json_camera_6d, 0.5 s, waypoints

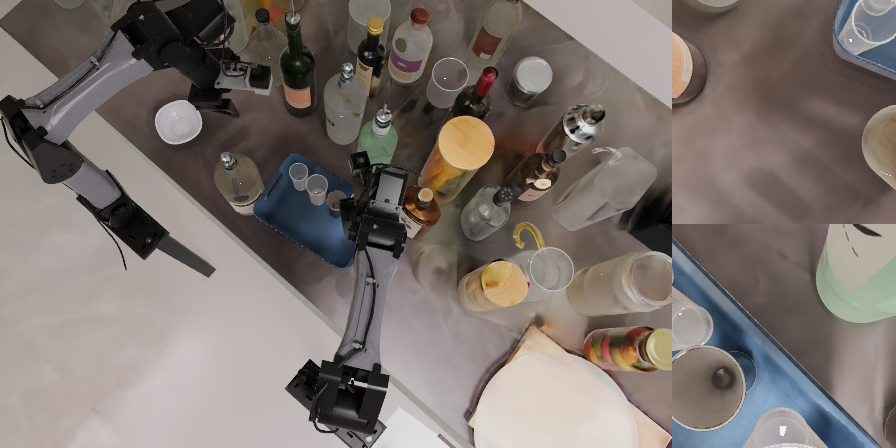R 51 -38 1099, -12 -25 96, 97 -21 7, 47. L -184 -231 1039, 38 27 88, -16 96 -22, 54. Camera 1218, 1 -22 -98
{"right": {"position": [0.051, -0.038, 1.099], "rotation": [-0.189, -0.945, -0.268, 0.974, -0.215, 0.068], "gripper": 0.047}, "left": {"position": [-0.184, -0.231, 1.039], "rotation": [0.909, 0.060, -0.411, -0.164, 0.961, -0.222], "gripper": 0.054}}

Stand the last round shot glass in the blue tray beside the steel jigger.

{"right": {"position": [0.049, -0.031, 1.119], "rotation": [-0.192, -0.939, -0.285, 0.974, -0.217, 0.059], "gripper": 0.043}, "left": {"position": [-0.184, -0.231, 1.040], "rotation": [0.910, 0.060, -0.410, -0.163, 0.961, -0.221], "gripper": 0.054}}
